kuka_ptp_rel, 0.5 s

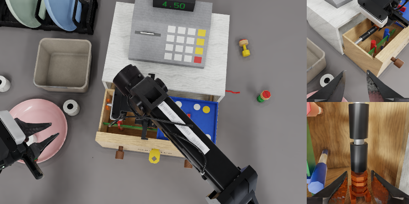R joints 43 133 132 -80 6 -42, 370 13 102, 16 -2 -99, 98 -7 16, 30. L joints 14 59 57 -53 48 48, 269 239 225, 55 -61 -58, -74 -67 0, 26. Camera 160 5 907, 28 0 -96, 6 -100 2

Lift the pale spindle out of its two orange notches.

R: PTP_REL {A1 -0.34, A2 0.91, A3 0.84, A4 -0.48, A5 -0.68, A6 -0.28}
R: GRIP(0.0)
L: GRIP(26.4)
